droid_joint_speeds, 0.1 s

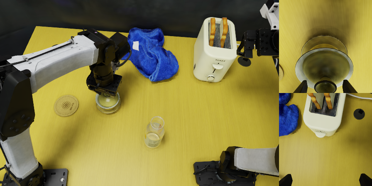R joints -14 77 97 -84 -7 -10, 274 -358 301, 46 1 -89, -3 -100 -3, 95. L joints -40 111 89 -70 0 -21, 273 82 90, -2 2 -100, -34 -94 -1, 50. Camera -83 3 710, 50 -5 -87, -5 -100 3

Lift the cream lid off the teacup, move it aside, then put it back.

[0.00, 0.00, 0.00, 0.00, 0.00, 0.00, 0.00, 0.00, 0.01, 0.04, -0.04, 0.01, 0.00, 0.55]
